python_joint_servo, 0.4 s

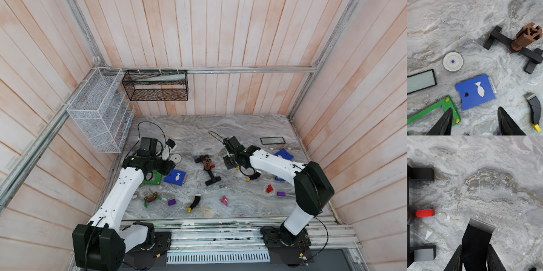R joints 36 99 68 -33 12 12, 348 -92 87, 46 9 -88, 35 -93 9, 27. L joints -8 68 57 -47 15 21, 293 216 170, 47 -33 -82, -57 -82 1, 52. Camera -117 59 880, 63 -1 -78, -2 -100 0
right.servo_j([0.636, 1.723, 1.189, -0.583, 0.208, 0.203])
right.gripper.move(0.027)
left.servo_j([-0.147, 1.192, 1.002, -0.813, 0.261, 0.375])
left.gripper.move(0.052)

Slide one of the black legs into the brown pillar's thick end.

right.servo_j([0.621, 1.605, 1.091, -0.360, 0.099, -0.175])
right.gripper.move(0.012)
left.servo_j([-0.149, 1.190, 1.014, -0.790, 0.276, 0.373])
